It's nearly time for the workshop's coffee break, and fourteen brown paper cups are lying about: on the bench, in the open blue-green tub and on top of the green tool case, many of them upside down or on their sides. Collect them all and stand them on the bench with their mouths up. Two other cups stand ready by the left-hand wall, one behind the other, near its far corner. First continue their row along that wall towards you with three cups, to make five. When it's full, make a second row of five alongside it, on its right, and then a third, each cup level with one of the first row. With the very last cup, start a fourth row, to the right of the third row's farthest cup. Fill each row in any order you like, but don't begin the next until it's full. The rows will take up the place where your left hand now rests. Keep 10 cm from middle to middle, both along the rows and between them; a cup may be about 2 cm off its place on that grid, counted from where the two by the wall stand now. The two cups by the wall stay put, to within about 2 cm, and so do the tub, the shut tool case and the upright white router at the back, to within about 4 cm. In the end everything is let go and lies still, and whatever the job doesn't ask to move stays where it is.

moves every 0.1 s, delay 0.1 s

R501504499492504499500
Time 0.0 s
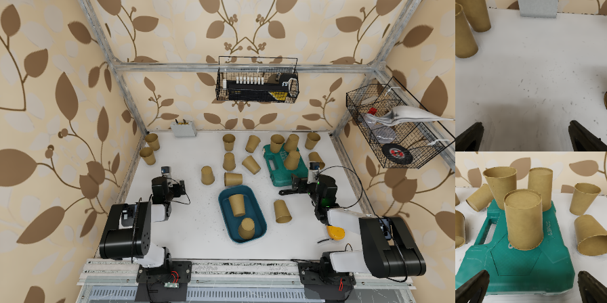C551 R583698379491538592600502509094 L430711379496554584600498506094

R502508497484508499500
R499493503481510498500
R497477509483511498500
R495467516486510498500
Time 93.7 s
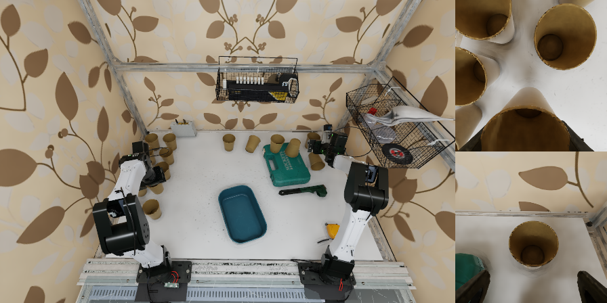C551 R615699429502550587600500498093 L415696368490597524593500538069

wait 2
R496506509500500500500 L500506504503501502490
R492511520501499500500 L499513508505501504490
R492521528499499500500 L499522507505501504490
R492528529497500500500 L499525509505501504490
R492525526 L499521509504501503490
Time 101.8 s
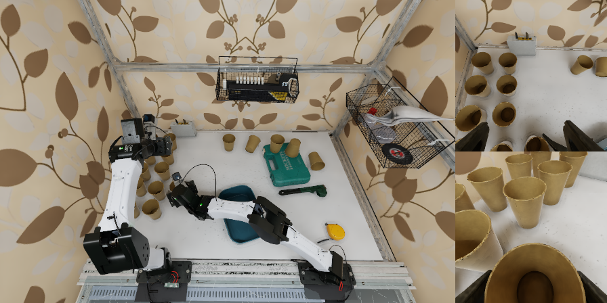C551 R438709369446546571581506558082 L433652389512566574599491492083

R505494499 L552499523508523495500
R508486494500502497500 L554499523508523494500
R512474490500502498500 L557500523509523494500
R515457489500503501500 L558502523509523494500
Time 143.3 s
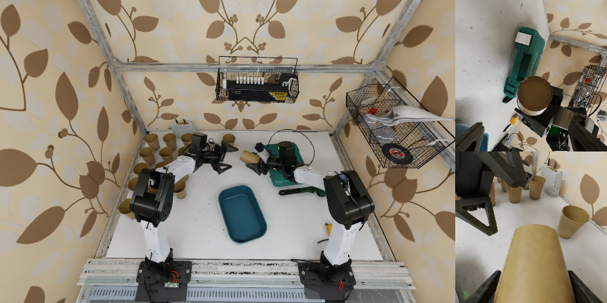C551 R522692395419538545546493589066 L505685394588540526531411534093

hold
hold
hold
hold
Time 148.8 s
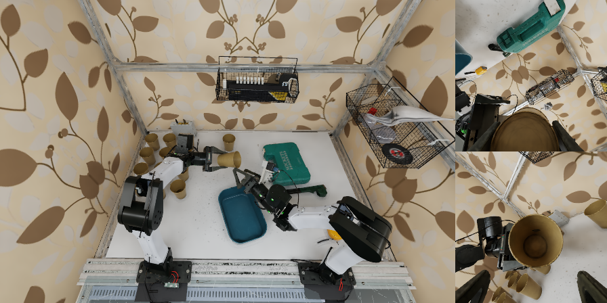C551 R509669366440494580549576543093 L497674382596527511504449586056

L499496494
R501497500 L500499497
R500498500 L500502499
L500503500
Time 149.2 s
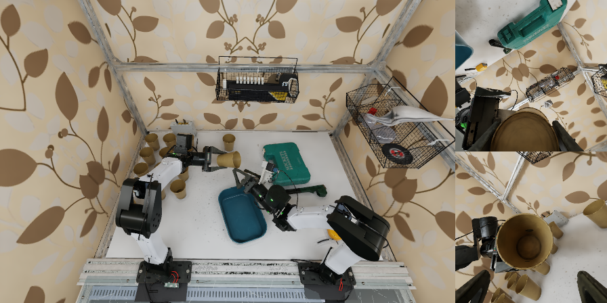C551 R509670367441493580549576542093 L496672380596526510504449586056

L500502500
L500502500
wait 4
R494503509499504496500
R489506518499507491500
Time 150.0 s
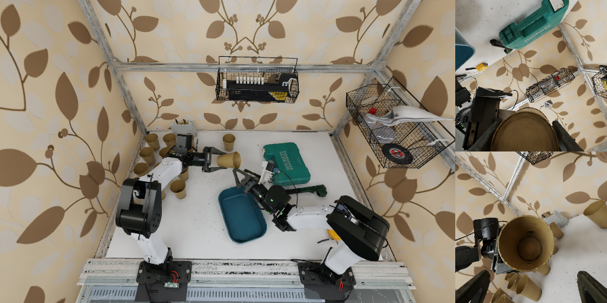C551 R509669367441493580549576543093 L496672380596526510505450587056

R481505526498508490500
R479507529498507489500
R483508528498505490500
R487510525498502492500
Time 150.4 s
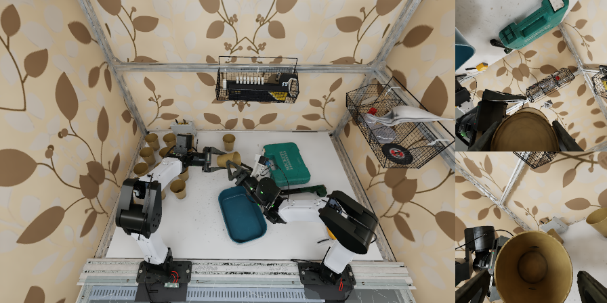C551 R502666375446494584553574540093 L496672380596526510505450587056

R493510519498501493485
R496510514498501494485
R500509509498501495473
R501509505499500495480
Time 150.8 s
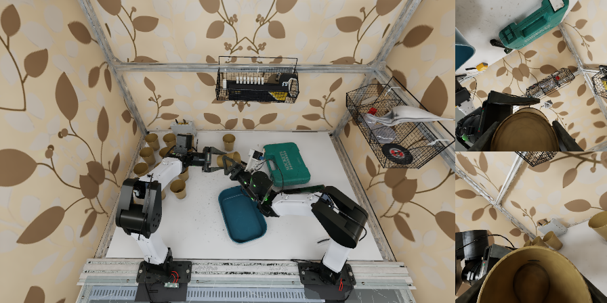C551 R498667380447495585555573539074 L496672380596526510505450587056

R503509504499500495490
R502509503499500495492
R502509503499500495492
R502509503499500495492
R502509503499500495490 L500501501501500500518
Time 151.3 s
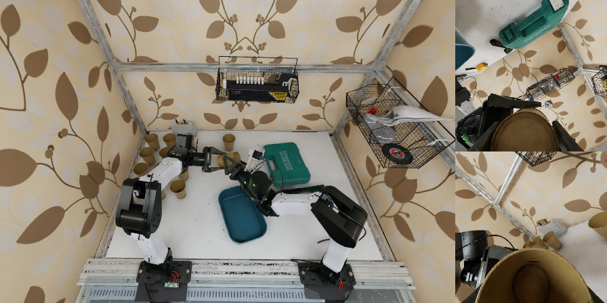C551 R498667380447495585556573539067 L496672380596526510505450587056

R502508503499500496490 L500501501500500500518
R502508502499500496490 L500501500500500500513
R499502499
R498498497
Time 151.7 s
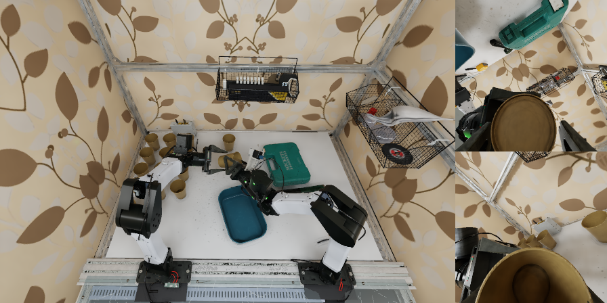C551 R499669381447499585560571538067 L496672380596526510504450587073

R499497498
R499496498 L495499497501501500521
R500496499 L491497494501503500521
R501510501498507489490 L480498492501502502512
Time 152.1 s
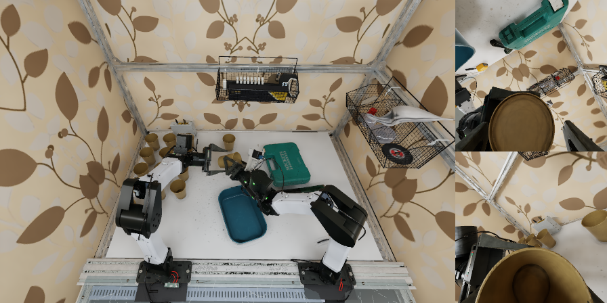C551 R499670381447500585560570538067 L496673380596526510505450586087

R503522503496514475490 L472497490500502503500
R494524500495515466490 L462495487504499510500
R487520496494513462490 L455494483507497517500
R480520488492509460490 L447491480513497525500
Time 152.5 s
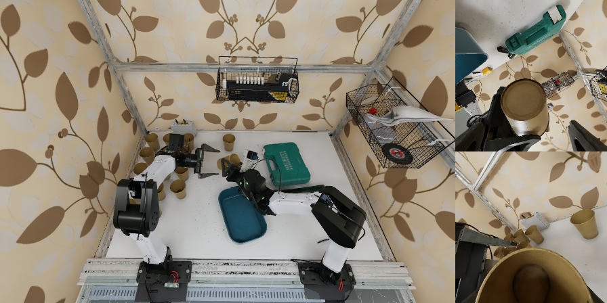C551 R497672381454511588574559531067 L486674379594532512506450587093

R477525480490505457490 L442487480519498531500
R473530470487500457490 L437483484524500537500
R470533462486495457490 L434483485526502541500
R467534455485490460490 L432483489527504544500
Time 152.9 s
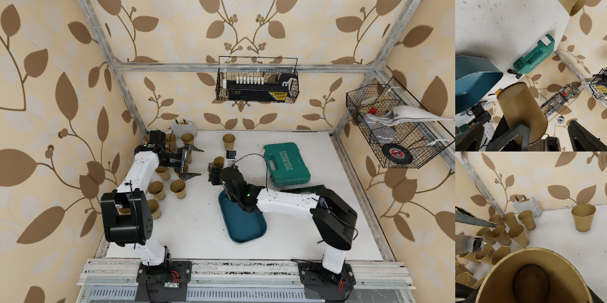C551 R484673375461531587590534529067 L467670377582552526516437576093

R465534450484487462490 L430482492527506547500
R463534448484483466490 L430479496527507550500
R461533447484481469490 L430476499528508553500
R459533449486478474490 L432472501527508555500
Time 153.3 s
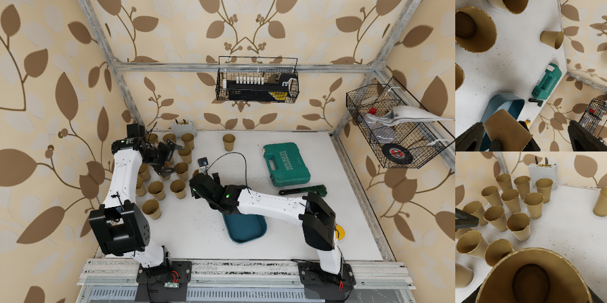C551 R466677360460553574591512541067 L446664377556571543546431555093

R457533451488476478490 L432469503526508557500
R457533459491476483490 L436466505524507558500
R456531466494476488490 L438464507523507558500
R461532477497480492490 L445463507520505555500
